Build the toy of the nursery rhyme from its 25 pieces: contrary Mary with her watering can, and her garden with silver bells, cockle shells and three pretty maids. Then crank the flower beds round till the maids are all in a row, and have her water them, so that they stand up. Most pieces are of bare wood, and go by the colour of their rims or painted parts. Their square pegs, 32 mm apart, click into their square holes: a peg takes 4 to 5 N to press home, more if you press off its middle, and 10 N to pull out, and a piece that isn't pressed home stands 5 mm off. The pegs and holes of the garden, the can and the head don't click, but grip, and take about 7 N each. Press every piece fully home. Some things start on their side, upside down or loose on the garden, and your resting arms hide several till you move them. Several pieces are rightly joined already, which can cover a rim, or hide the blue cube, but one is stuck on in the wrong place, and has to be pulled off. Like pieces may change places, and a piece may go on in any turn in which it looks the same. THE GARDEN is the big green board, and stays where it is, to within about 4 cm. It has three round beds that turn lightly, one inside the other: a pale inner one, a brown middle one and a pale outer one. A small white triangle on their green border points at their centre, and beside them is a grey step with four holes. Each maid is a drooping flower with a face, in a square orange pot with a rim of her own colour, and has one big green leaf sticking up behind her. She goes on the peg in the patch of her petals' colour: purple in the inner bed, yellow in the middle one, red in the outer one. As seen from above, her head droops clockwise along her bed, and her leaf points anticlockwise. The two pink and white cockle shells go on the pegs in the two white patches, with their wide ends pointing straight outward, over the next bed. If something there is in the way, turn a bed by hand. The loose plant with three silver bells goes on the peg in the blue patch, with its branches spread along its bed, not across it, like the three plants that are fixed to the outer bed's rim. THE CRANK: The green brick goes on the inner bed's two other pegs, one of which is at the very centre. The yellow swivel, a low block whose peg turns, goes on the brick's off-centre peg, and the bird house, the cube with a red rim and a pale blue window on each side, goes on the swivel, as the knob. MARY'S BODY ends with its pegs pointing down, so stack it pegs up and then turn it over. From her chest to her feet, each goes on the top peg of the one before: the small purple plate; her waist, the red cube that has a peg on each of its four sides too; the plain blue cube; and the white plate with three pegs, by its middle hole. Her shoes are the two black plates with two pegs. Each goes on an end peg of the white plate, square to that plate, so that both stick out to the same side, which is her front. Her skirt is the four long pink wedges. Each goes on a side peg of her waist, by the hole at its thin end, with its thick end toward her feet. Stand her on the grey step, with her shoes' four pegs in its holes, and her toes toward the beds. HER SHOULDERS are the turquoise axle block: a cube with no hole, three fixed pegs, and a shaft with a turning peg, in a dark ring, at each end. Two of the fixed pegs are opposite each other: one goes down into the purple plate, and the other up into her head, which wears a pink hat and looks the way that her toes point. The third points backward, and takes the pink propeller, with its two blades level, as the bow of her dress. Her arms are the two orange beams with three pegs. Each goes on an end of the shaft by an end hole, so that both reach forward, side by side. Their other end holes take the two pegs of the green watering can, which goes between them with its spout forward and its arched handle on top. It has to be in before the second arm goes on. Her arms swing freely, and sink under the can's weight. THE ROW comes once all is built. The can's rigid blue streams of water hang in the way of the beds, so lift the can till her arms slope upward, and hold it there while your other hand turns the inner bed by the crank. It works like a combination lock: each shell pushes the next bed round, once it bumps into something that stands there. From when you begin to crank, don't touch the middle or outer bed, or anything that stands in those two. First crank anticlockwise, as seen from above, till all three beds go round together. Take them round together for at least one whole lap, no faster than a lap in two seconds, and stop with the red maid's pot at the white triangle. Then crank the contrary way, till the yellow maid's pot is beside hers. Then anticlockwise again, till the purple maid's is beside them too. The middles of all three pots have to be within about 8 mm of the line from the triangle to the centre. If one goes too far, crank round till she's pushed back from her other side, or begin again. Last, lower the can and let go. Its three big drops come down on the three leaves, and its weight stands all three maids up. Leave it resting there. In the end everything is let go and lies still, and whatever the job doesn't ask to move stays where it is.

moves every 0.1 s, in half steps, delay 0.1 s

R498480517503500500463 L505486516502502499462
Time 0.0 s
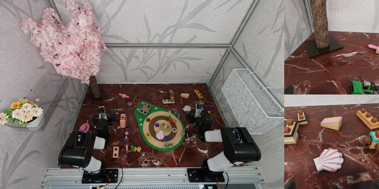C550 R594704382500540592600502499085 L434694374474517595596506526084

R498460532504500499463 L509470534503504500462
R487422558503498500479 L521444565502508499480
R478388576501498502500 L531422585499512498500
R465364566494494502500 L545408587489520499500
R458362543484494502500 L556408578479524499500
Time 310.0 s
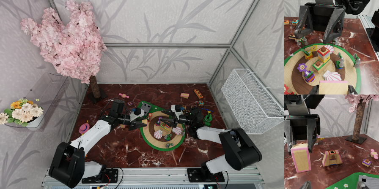C550 R525670348401498511511494599055 L508672342595532502502500400031

R440526443510472500500 L504468499517506489490
R453528466502482499500 L504470499515506490490
R475524484496490498500 L504470499515506490490
R487518493493494498500 L503470498514506492490
R493520495492498496500 L503470498514506492490
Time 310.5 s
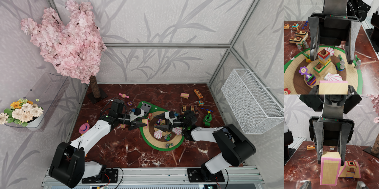C550 R518671343400497501502488599055 L508672342595531502502501400031

R495522494492498496500 L503470498513504490490
R495522494492498496500 L503470498513504490490
R495522494491498495500 L503470498513504490490
R495522494491498495500 L503472498511504491490
R495522494491498495500 L503472498511504491490
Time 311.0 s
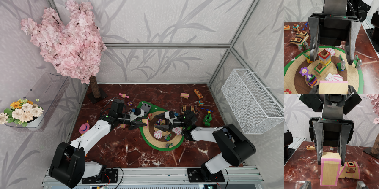C550 R518671343400497501502488599055 L508672342595531502502503400031

R495522494489498496500 L502472496511504491490
R495522494489496496500 L502472496511504491490
R495520494490498497500 L502472496511506491490
R496520495492498496500 L502472496511504491490
R496520495492498496500 L502472496511504491490
R496520495492498496500 L502472496511504491490
R496520495492498496500 L502472496511504491490
R496520495490498497500 L502472496511504491490
R496520495490498497500 L502474496509504493490
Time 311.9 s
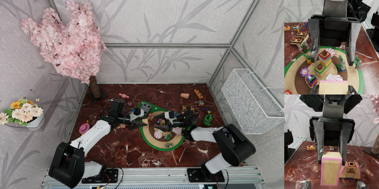C550 R518671342400497501501488599055 L509671342595530502501504400031

R498520497492498496500 L502478496508504494490
R498520497492498496500 L500478497508504494490
R498520497492498496500 L500478497508504494490
R498518497492498496500 L500480497508504494490
R498518497492498496500 L502480499508504494490
R499518496492498496500 L502480499508504494490
R499516496493498498500 L502480499508502494490
R499516496493498498500 L502480499508502494490
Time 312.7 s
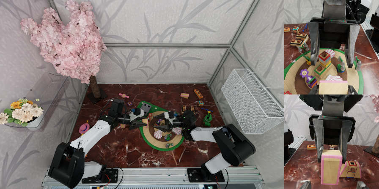C550 R518672342400498501501489599055 L509671342596530502501504400031

R499516496493498498500 L502480499508502494490
R499514496493498498500 L502480499508502494490
R499514496493498498500 L502482499508502494490
R499514496493498498500 L500482497506502495490
R499514496493498498500 L500482497506502495490
R499514496493498498500 L500482497506502495490
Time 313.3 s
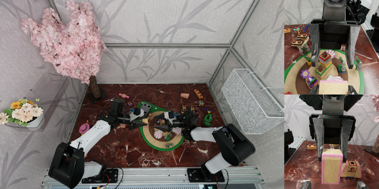C550 R517672342400498501501490599055 L509670342596529502501505400031

R483522495490498497500 L500482497506502495490
R468528495489496499500 L500482497506502495490
R456528496487496500500 L500482497506502495490
R453518501491498502500 L500482497506502495490
R456498509 L500484497506502495490
R459488509 L502488499505502496490
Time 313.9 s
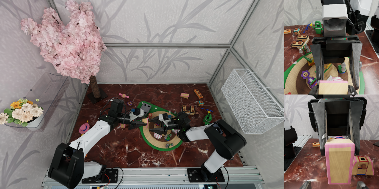C550 R510679340400500496496498600055 L509669341596528502500506400031

R469486509502504503500 L500494500
R476490509502504503500
R486494508
R492498509
R496498508
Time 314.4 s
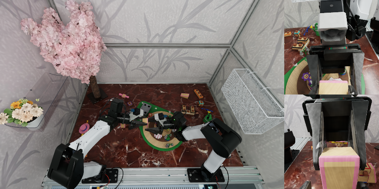C550 R505677341400499497497497600055 L509668341596527502500507400031

R498496507
R498496507
R499496506
R498496504
R498496504
R498496504
R498496504
R498496504
R498496504
R498496504
hold
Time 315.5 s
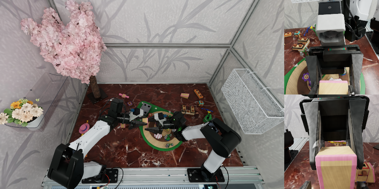C550 R505677341400499498498497600055 L509668341596527502500507400031

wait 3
R501496502
R501494502
R501494502500502500460
R501496502500502500460
R501496502500502500463
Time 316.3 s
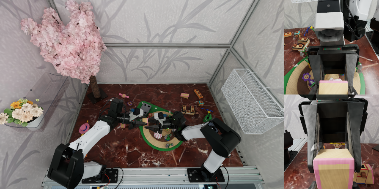C550 R505677342400499498499497600031 L509668341596527502500507400031

R502496499500500500469
R502496499500500500469
R502496499500500500469
R502496499
R502496499
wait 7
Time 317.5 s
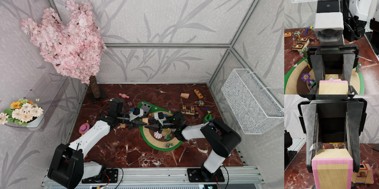C550 R505676342400499499499496600031 L509668341596527501500507400031

hold
hold
R502498499498500501514
R500498500498500501514
R500498500498500501513
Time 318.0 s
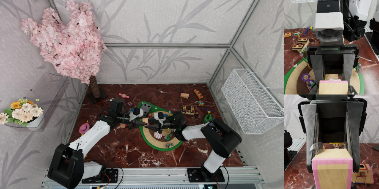C550 R505676342400499499499498600044 L509668341596527501499508400031

hold
hold
hold
R503496500
R504492499
R506488498
